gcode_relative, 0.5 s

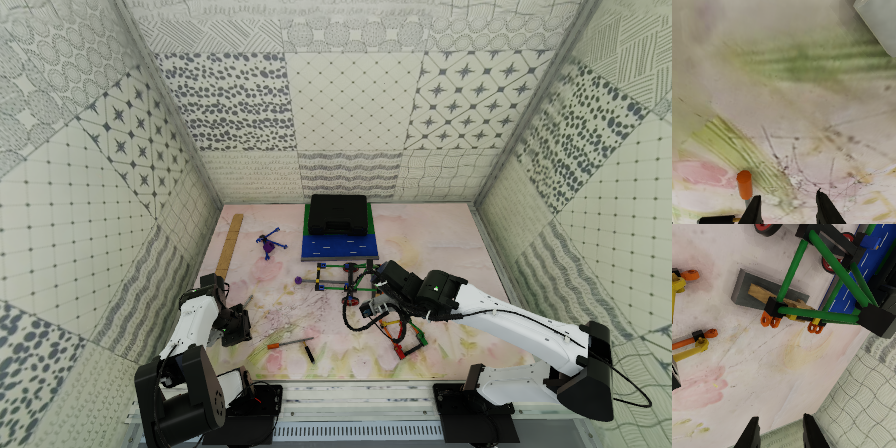R 230 -110 196, 55 1 -84, 77 38 51, 25. L 164 323 57, 3 -24 -97, 95 30 -4, 32. Camera -99 53 877, 64 0 -77, -1 -100 -1

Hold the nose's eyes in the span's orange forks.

T1 G91 G1 X-20.6 Y-24.4 Z0.9 A5.1 B1.9 C-4.6 S24.7
T2 G91 G1 X-9.5 Y-66.1 Z5.9 A-1.0 B-0.8 C-35.2 S32.0
